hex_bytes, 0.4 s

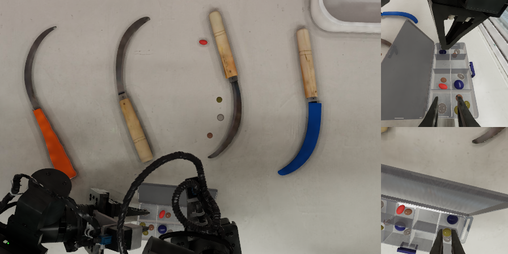R 40 634 -127, -4 97 26, 98 -1 19, 10. L -64 643 -121, 88 47 -6, -8 3 -100, 24. Camera 676, 3 100 7, 100 -4 0

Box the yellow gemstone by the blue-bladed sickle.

8038097FE7FC812803F73800800800800800800BF6
